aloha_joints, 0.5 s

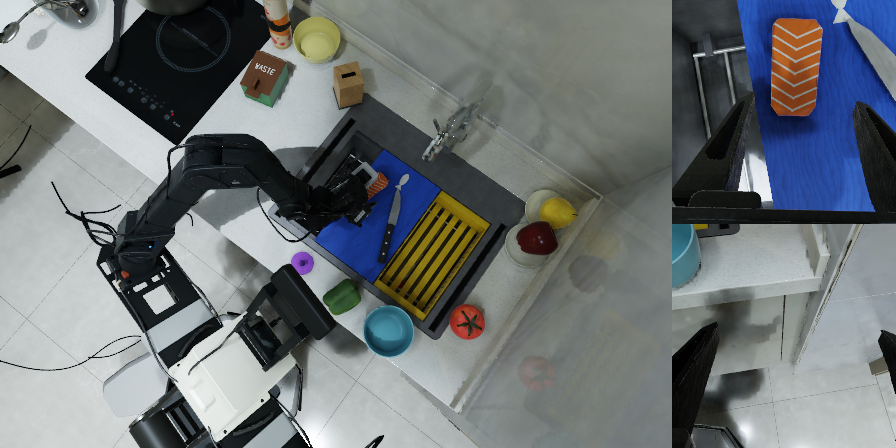R joints 1 -1 1 1 1 -1, 138 -326 353, 85 5 -53, 6 -100 1, 93. L joints -37 106 -62 -23 37 -15, 439 138 262, 67 2 -74, 5 -100 2, 58. Camera 218 -44 1320, 12 15 -98, 78 -62 0
[-0.642, 1.853, -1.075, -0.401, 0.639, -0.270, 0.62, 0.023, -0.013, 0.019, 0.013, 0.016, -0.025, 1.00]

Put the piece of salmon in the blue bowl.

[-0.558, 1.995, -1.212, -0.422, 0.560, -0.230, 0.56, 0.023, -0.013, 0.019, 0.013, 0.016, -0.025, 1.00]
